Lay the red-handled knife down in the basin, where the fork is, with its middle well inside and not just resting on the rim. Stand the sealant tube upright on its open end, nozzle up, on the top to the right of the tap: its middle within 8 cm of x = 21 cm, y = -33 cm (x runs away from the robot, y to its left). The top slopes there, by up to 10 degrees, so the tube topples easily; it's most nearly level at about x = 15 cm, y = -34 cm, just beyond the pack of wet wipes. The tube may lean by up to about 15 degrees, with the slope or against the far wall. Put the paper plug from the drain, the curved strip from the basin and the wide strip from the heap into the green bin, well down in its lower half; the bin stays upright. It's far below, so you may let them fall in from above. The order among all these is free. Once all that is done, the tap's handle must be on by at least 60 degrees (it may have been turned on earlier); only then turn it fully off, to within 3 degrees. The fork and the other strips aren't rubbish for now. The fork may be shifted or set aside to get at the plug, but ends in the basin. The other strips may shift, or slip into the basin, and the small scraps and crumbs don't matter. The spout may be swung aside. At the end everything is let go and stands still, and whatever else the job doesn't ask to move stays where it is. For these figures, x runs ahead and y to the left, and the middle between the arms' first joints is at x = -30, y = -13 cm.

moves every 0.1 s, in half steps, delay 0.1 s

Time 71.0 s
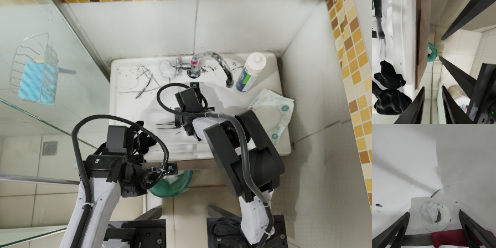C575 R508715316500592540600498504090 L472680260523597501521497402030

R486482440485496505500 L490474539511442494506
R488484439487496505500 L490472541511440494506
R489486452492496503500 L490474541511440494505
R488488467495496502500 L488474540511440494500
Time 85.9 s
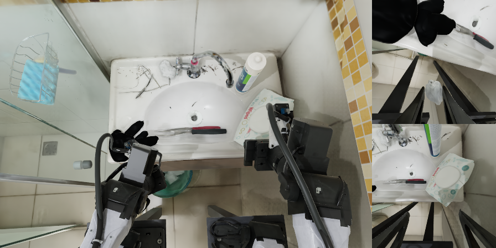C575 R549654280497587549600501505090 L476683259513597520591480535031

hold
hold
hold
L500500500500500500530
L500500500500500500530
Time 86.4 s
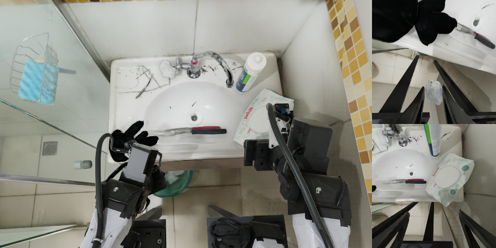C575 R549654280497587549600501505090 L476683259513597519591480535037

L500500500500500500517
hold
hold
hold
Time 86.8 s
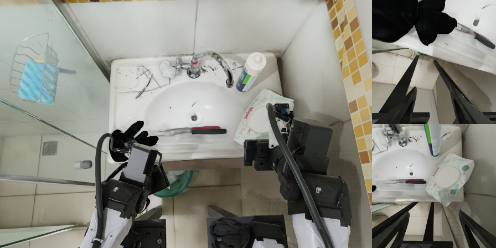C575 R549654280497587549600501505090 L476683259513597519591480535060

hold
hold
L506486526
L511472552
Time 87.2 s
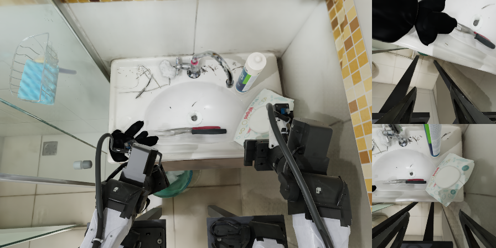C575 R549654280497587549600501505090 L476683258513597519591481536060

L519452579
L517454568508502497500
L519454570508498497500
L519454575506496496500
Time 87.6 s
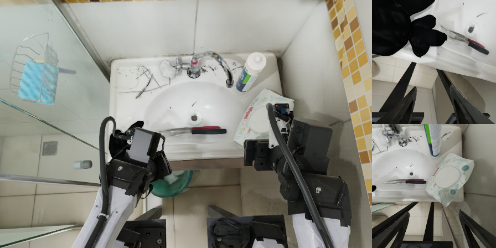C575 R549654280497587549600501505090 L478680266512598516591482537060

L523448592508494497500
L517458568508494497500
L517464568507484494505
L520464577505474493505
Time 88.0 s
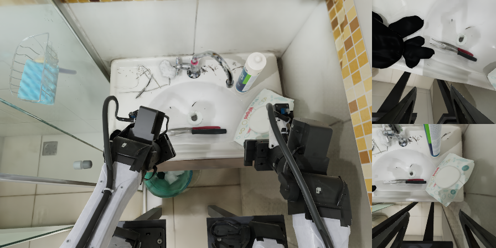C575 R549654280497587549600501505090 L481675277513598517590481540062

L519464579506470492500
L520468577506464492500
L520472577505456489500
L521474580505450489507
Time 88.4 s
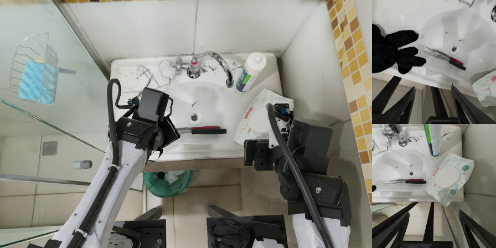C575 R549654280497587549600501505090 L483672287513597519582479552065

L519474579505448489507
L520474577505446487507
L519476579505446489500
L519476579505446489506
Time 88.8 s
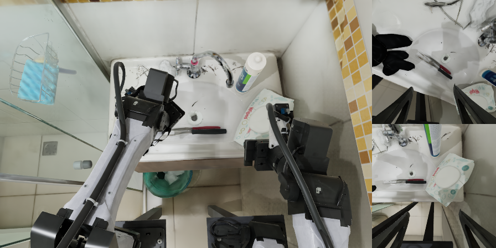C575 R549654280497587549600501505090 L487670299514597521563475574075

L519478579505446489500
L518478577504444491505
L517478574504444491500
L516478576506444492506
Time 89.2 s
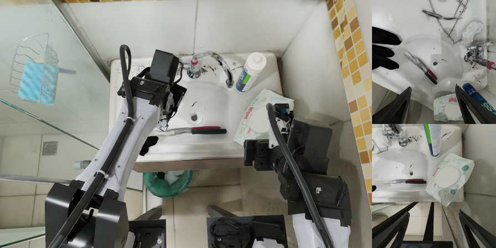C575 R549654280497587549600501505090 L489669310513596524539473588081

L516478576506444492500
L518482583503444493505
L518484587503446493500
L516496593505456493500
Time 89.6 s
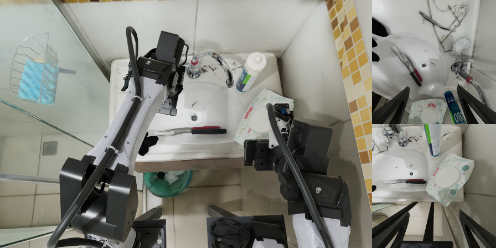C575 R549654280497587549600501505090 L491668322510596526512473595088

L511504593506466496500
L508506581505476498500
L503518566504486500500
L499522556506492502500
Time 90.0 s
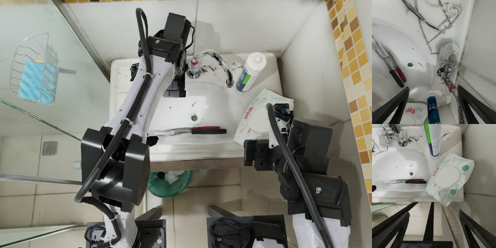C575 R549654280497587549600501505090 L494671334509596528499472596088

L495522543506496502500
L495524533506496502500
L497518527507498503500
L498518521506498502500
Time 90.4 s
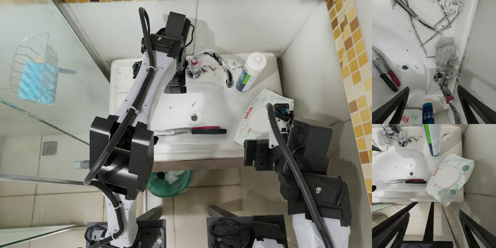C575 R549654280497587549600501505090 L494676338509596528497472596088

L497516514
L494520508
L495524507
L494528504
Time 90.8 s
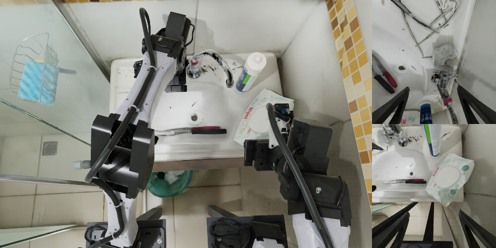C575 R549654280497587549600501505090 L494677339509595530497470595088

L494532504
L494532504
L494524504
L493518501
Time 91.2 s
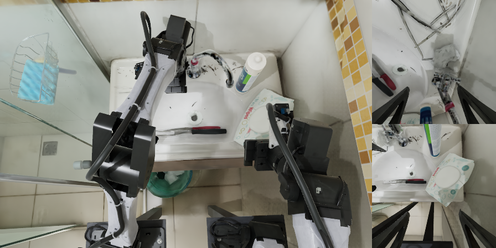C575 R549654280497587549600501505090 L494680339509595529497471596088

L494512504
L494512504
L494510504
L494510504
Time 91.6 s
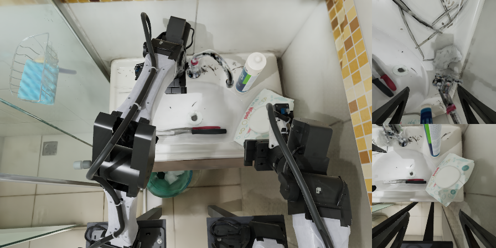C575 R549654280497587549600501505090 L494680339509595529497471596088

L495510502
L495508502
L497504501
hold
